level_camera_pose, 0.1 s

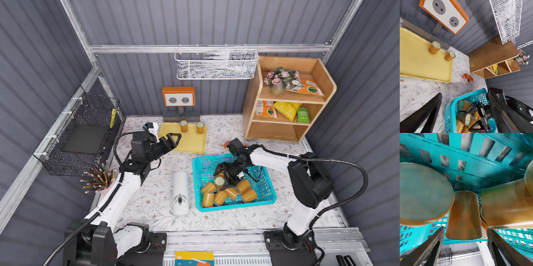R 82 808 362, -62 75 -23, 36 1 -93, 73. L -121 628 480, 54 34 77, 64 -76 -12, 78. Camera 873, -1 77 63, 100 1 0
R520702341438575477536501407073 L470657370554534577564424488078

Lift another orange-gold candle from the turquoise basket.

R522704341440577477536500407074 L470657370554534577564424488079
